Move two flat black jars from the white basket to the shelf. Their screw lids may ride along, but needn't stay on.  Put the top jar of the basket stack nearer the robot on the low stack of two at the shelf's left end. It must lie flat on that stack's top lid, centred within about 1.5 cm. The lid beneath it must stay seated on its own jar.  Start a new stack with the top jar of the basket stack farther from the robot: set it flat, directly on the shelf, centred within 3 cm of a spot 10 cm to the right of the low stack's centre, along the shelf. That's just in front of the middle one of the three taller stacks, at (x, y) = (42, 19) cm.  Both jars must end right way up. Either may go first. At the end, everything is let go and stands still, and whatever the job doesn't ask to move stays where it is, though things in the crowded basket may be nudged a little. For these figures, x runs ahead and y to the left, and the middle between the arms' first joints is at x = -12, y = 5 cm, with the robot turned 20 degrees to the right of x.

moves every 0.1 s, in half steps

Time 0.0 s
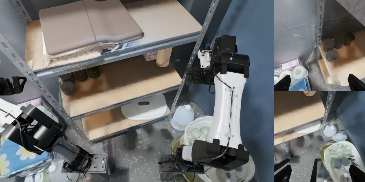C557 R569640352499588547600501501095 L373642352500554584600498501095

R506516492498510500500
R513534483494518500500
R522552471492532500500
R530554464492542500500
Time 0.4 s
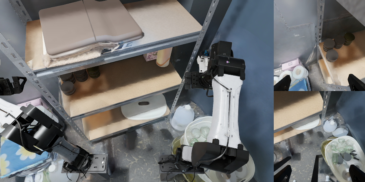C557 R570648349501591541600502494095 L373642352500554584600498501095

R534556462494548500500
R540558464494552500500
R542560464494554500500
R542560466494554500500
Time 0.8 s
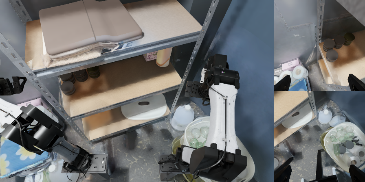C557 R575660342509594532596501471095 L373642352500554584600498501095

R540560466496554500500
R540560464496554500500
R540560464496554500500
R540560464496554500500
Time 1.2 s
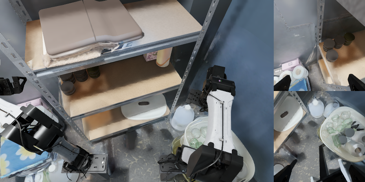C557 R580672336514596523586500448095 L373642352500554584600498501095

R538560464496552502500
R538562464496552502500
R538562464496552504500
R536562466496552504500
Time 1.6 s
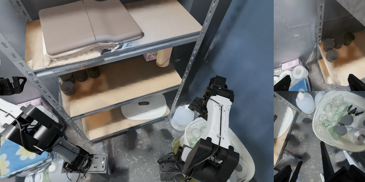C557 R585684329515598513570499428095 L373642352500554584600498501095

R536562466496552504500
R536566466496550506500
R536570464494550506500
R536572464494550508500
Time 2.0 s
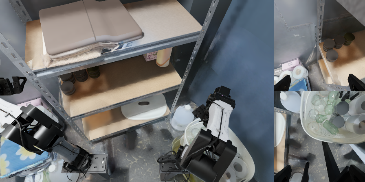C557 R590695322513599505549498413095 L373642352500554584600498501095

R532572466496548508500
R532572468498548508500
R530570470499548510500
R530570470499548510500
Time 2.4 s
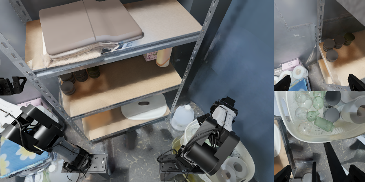C557 R595708315508600498525496403095 L373642352500554584600498501095

R530572472501548512500
R530572472501546512500
R530572472503546512500
R530572472503546510500
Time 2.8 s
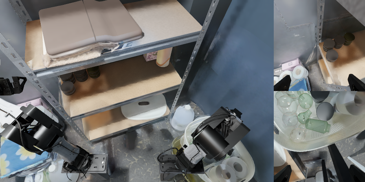C557 R600720309500600496501496400095 L373642352500554584600498501095

R530574474506544508500
R531574478506542506500
R537574482506538502500
R543574487504534498500
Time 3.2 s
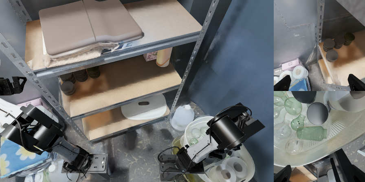C557 R604732304494600497479496402095 L373642352500554584600498501095

R547574491504530494500
R547570493504526492500
R540548498504518492500
R540540502503516490500
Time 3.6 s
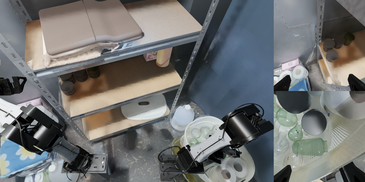C557 R609743302495600498468497405095 L373642352500554584600498501095

R540534504503514490500
R538534502500514492500
R530530498500512494500
R524520497500510496500
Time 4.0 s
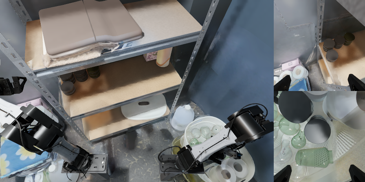C557 R613748302499600500463500407095 L373642352500554584600498501095

R520518497498508496500
R516516497498508498500
R514518497498508498500
R514518495498508500500
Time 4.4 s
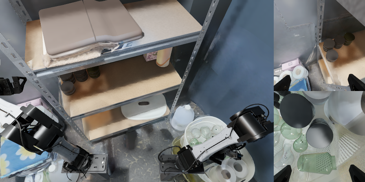C557 R615751303501600501461501408095 L373642352500554584600498501095

R514518493496508500500
R512514493496506500500
R506510492496506500500
R502506492496504500500
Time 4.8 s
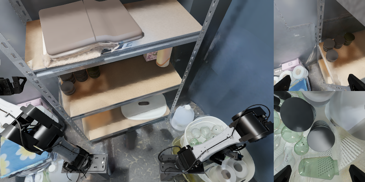C557 R617752303502600501460502409095 L373642352500554584600498501095

R500504492496504502500
R498504492496504504500
R497504490496504504500
R495504490496504504500
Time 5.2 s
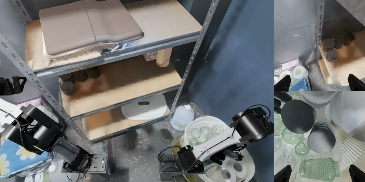C557 R617753303503600501459502409095 L373642352500554584600498501095

R494502492
R494500496
R494500498
hold
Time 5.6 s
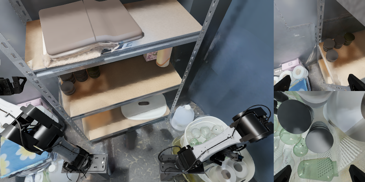C557 R617753302502600500458500409095 L373642352500554584600498501095

hold
hold
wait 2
R512518503500498496500
R522536505502498492500
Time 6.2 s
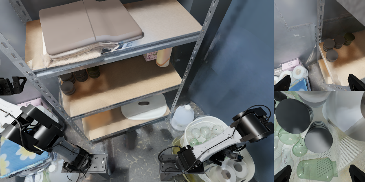C557 R616754302501600499457499410095 L373642352500554584600498501095

R524560505502498492500
R528572508503498490500
R526568508503498490500
R524562505503498490500
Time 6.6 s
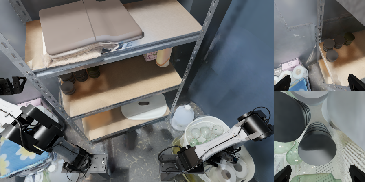C557 R616766301499600498457498410095 L373642352500554584600498501095

R522550505502498492500
R522544505502498492500
R516538503502498494500
R512534503
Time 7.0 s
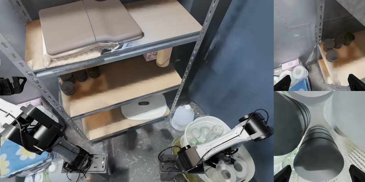C557 R617774301499600498457498410095 L373642352500554584600498501095

R506522500
R506510500500498496500
R508502500500498496471
R508500500500498496471
